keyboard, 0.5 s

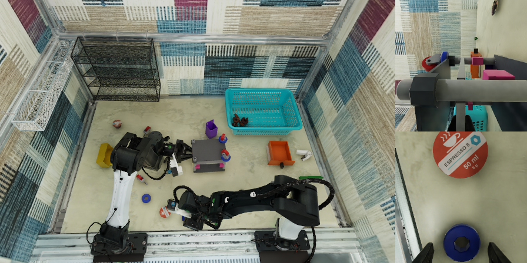R -24 958 256, -42 90 10, 23 0 97, 55. L 5 901 510, 99 0 -16, 1 100 1, 6. Camera 982, 1 82 57, 100 -1 0

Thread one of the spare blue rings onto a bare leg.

R> f1 L> x6
